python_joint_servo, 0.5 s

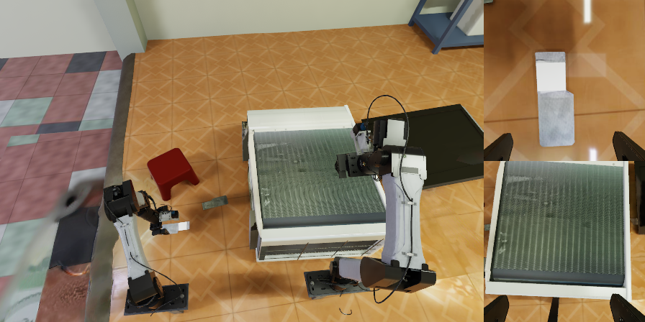R joints -12 76 99 -83 -7 -12, 274 -349 653, 51 1 -86, 2 -100 0, 92. L joints 18 163 90 -27 21 109, 363 367 86, -4 -39 -92, -100 -1 5, 92. Camera -130 10 1319, 56 -3 -83, -8 -100 -2
right.servo_j([-0.213, 1.321, 1.728, -1.454, -0.116, -0.202])
right.gripper.move(0.092)
left.servo_j([0.320, 2.845, 1.575, -0.471, 0.366, 1.905])
left.gripper.move(0.092)

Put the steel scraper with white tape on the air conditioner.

left.servo_j([0.330, 2.863, 1.594, -0.457, 0.411, 1.909])
